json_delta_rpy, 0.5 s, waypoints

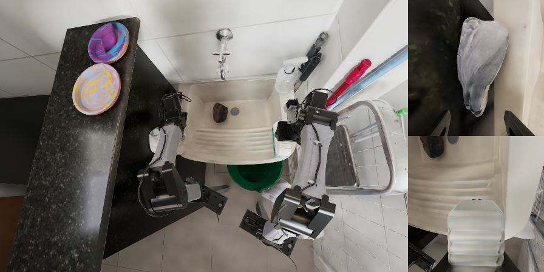R 364 -41 114, -5 31 -95, 40 -87 -30, 38. L 250 426 92, 14 61 -78, 35 -77 -54, 63. Camera 151 -10 876, 10 31 -95, 45 -86 -23

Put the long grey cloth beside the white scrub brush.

{"right": {"position": {"x": 0.1, "y": 0.5, "z": 0.7}, "rotation": {"roll": -0.1, "pitch": 0.3, "yaw": -0.1}, "grip": 0.00}, "left": {"position": {"x": -4.7, "y": 8.9, "z": -40.0}, "rotation": {"roll": 18.9, "pitch": 11.6, "yaw": 4.6}, "grip": 0.62}}
